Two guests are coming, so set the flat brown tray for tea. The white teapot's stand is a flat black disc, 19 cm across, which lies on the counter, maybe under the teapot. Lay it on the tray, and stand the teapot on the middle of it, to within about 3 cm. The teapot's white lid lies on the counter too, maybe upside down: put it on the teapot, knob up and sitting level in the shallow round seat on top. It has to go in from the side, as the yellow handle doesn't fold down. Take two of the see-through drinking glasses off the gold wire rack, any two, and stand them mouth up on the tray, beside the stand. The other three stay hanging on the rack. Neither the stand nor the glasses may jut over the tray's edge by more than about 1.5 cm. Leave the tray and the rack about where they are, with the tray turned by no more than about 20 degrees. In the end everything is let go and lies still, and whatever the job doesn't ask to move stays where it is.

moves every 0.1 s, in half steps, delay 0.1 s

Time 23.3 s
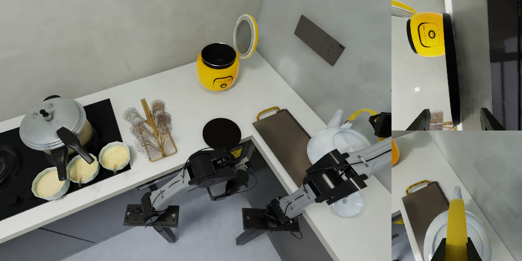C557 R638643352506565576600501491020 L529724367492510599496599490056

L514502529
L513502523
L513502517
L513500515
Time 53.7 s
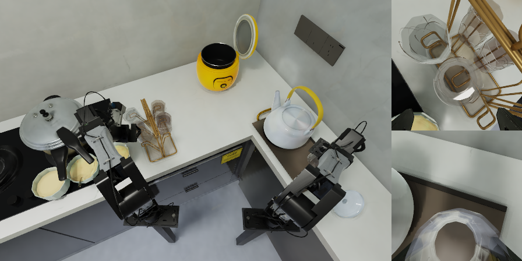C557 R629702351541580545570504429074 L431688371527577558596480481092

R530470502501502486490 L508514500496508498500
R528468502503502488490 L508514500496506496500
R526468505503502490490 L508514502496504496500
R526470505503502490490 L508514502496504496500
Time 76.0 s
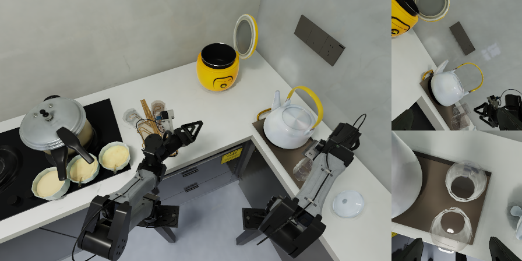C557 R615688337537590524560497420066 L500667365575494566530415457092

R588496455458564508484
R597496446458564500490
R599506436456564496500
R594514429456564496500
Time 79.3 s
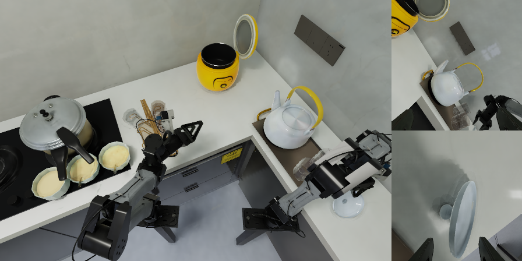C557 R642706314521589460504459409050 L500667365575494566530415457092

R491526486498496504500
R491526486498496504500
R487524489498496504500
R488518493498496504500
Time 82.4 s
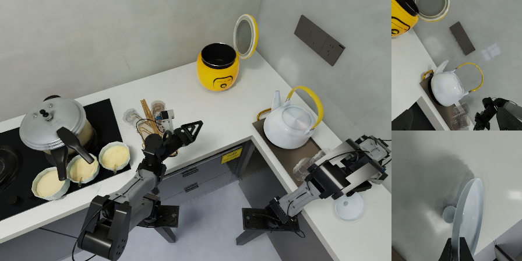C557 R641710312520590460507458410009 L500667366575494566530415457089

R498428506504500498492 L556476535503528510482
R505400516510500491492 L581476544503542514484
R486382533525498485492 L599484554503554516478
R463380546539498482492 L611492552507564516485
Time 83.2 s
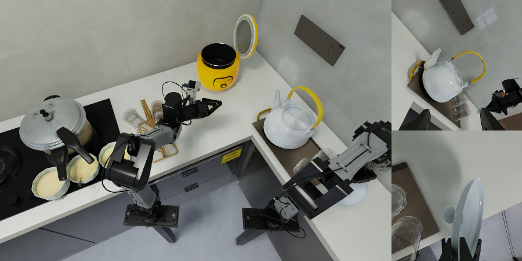C557 R624680318531595489508486401009 L523666389595505532522417448056

R361440564571490510492 L539510486504528502500
R353454564569488520492 L525508481502520502500
R356470574566488534492 L517504479500514500500
R358476582563488547492 L515504483500510500500
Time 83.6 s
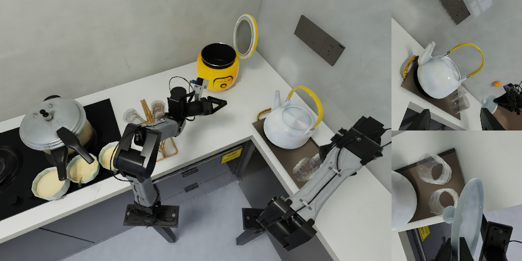C557 R603669326530591527517523404009 L526667389597505524518418445056

R367490600553486559492 L515504485500510500500
R372498613546484566492 L515504485500508500500
R377502627542480570492 L511504489500506500500
R377506629534476572492 L506502494
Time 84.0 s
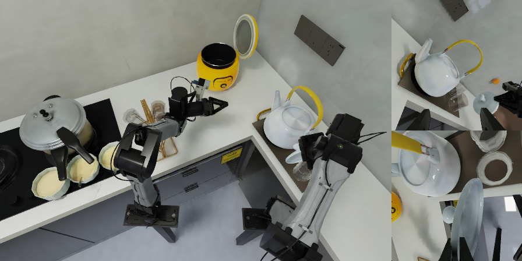C557 R585666343506583555519553417009 L527667388598505521516418445056

R377508623528470573492
R372506617524466573492
R374504603520462569492
R373498589518458565492
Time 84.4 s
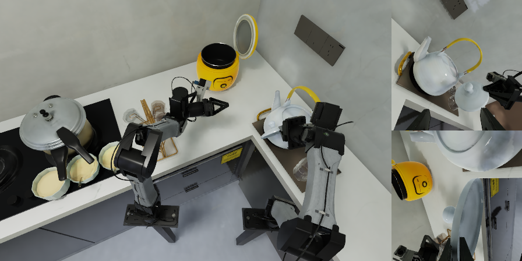C557 R570668365473568568513572432009 L528668388598505520515418445056

R385500565511458557492
R396502546507460552492
R415500527504466542492
R429498516502470534492
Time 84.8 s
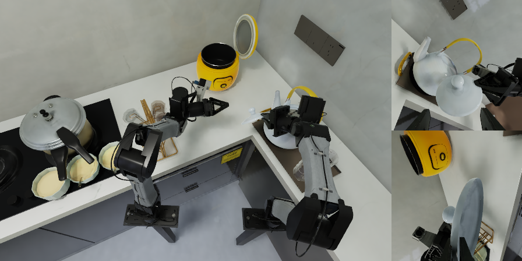C557 R557668377449553568507581442009 L528667387598505520515418444056

R448500503497478526492
R462500498495482518492
R470500496495486514492
R474500497497488510492
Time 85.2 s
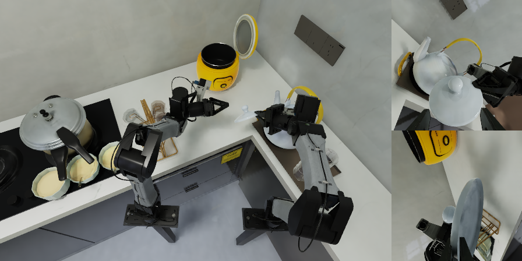C557 R553668378442549565504582443009 L528667387598505520515418444056

R476498497497488510492
R478498499498490508492
R482498499498492506492
R488496499500494504492
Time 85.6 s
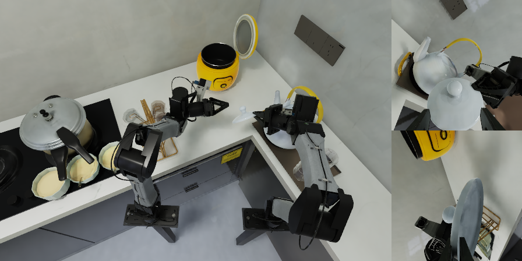C557 R551668377438548562504581442009 L528667387598505520515418444056

R494496500
R498496502
R500496502
R502496502
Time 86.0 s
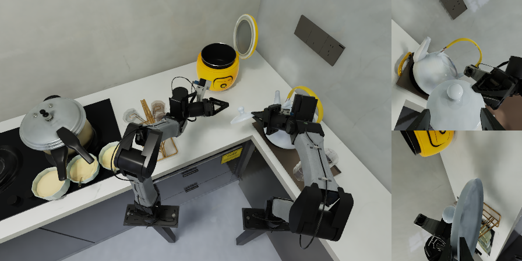C557 R550668377437547561504581441009 L528667387598505520515418444056

R502496502
R502496502
R502496502
R502496502
R502496502
R502496502
R502496502
R502496502
R502496502
R502496502
R500496502
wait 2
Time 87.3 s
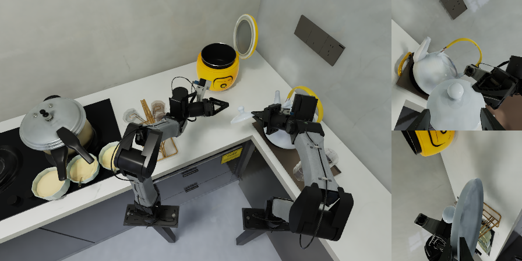C557 R550668377437547561504581442009 L528667387598505520515418444056

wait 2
L514506495502496498500
L528510492502492494500
L543522490498488492492
L544534496492484492492
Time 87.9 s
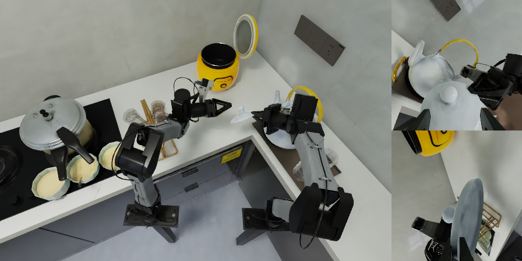C557 R550668377437547561504581442009 L532666385598500520512422438052

L536534504488482495500
L527524513488484497500
L521516517490486499500
L517510517492490498500
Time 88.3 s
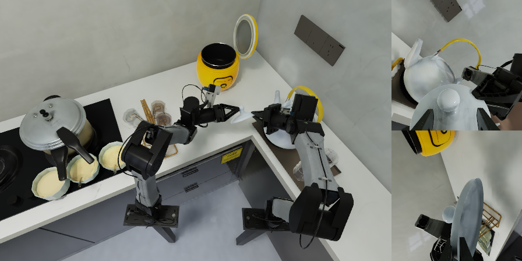C557 R550668377437547561504581442009 L538670384597498524513421441049

L515504515494492498500
L515494515498494498500
L517488515
L519484515
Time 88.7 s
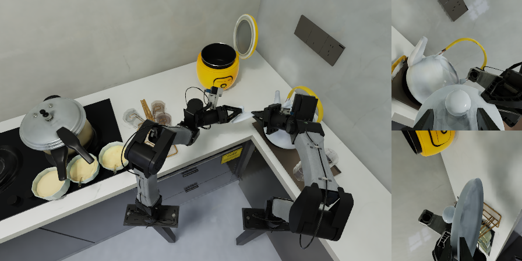C557 R550668377437547562504581442009 L541672385596500527516419443049

L519486515
L513488513
L507490514
L503492512
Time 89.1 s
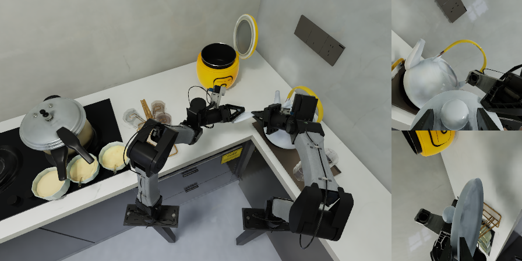C557 R550668377437547562504581442009 L543671386596499527515420442049

L501492510
L501490510
L501490510
L500492508
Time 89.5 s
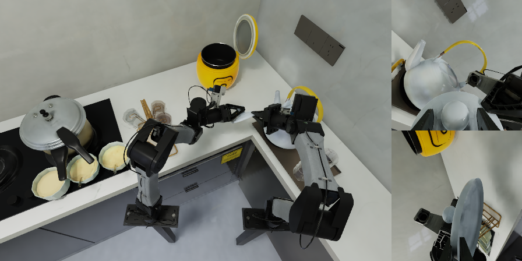C557 R550668377437547562504581442009 L544671386596499528515420442049

L500498506
hold
hold
hold
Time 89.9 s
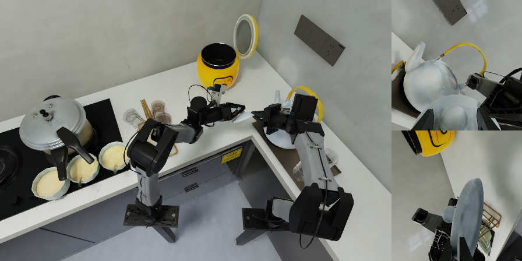C557 R550668377437547562504581442009 L544670387596499528516419443049

hold
hold
L498500500500500500460
L498500500500500500460
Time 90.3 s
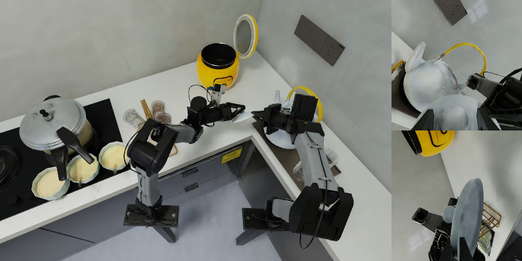C557 R550667377437547562504581442009 L544671387596499529516419443027

L500498498500500500473
L500498498500500500474
L500498498500502500474
R500502500500500500532
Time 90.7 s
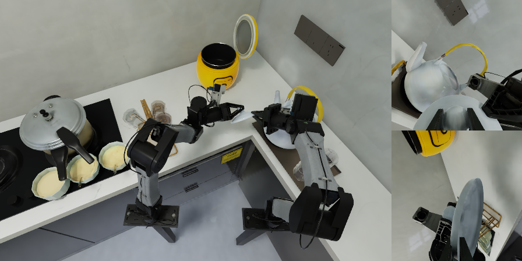C557 R550667377437547562504581442009 L544671387596499529516419443028

R502502500500500500532
R500502498498500500521
R500504498 L500496500
R500504498 L500496500
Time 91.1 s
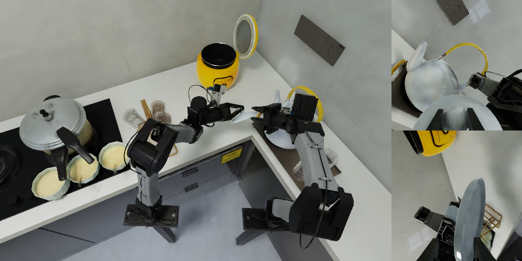C557 R550667378437547562504582443039 L544671387596499529516419444028

R500506498 L500496500
R500506498 L500496500
R500506498 L500496500
R511496487 L514494501508498502490
R523488477 L530492502516494505490
R544464463506500500500 L558492501529490514490
R561442452514502497500 L580494499541484522490
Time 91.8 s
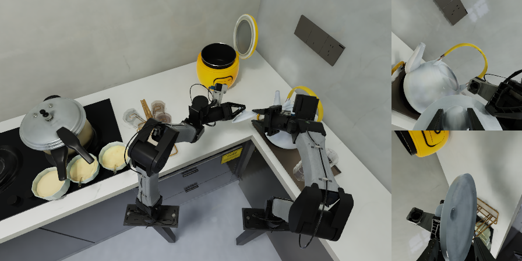C557 R553668374437551559502577436039 L548670387596501529518421441028

R573414448527510488520 L594492499556480529490
R577396448539516482520 L598490498566476534490
R577384440543524474532 L594490495570474540490
R572384432542530470523 L590490489572474542490
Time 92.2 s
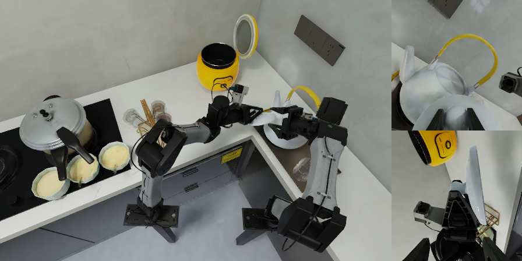C557 R567654365448547572499583445070 L566670383594509533532443425028

R558392425540534464521 L581490483573476544490
R544404421536536464511 L575490482573480544490
R526424428526532466506 L572496490564482540490
R516440437520528471500 L572500500558482537490
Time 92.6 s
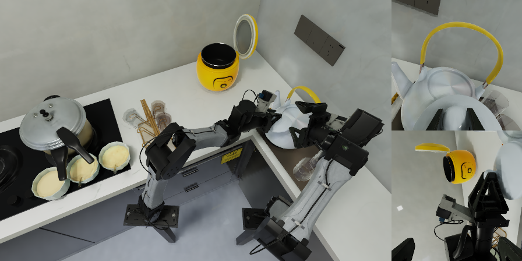C557 R575637351475539589505592461091 L581669377589517541544478413028

R507458454515520475500 L571512522542484528490
R506472468511514479500 L570520538529488518490
R501486482507506488500 L563522549519490511490
R499492490506502492500 L559520547510492505490
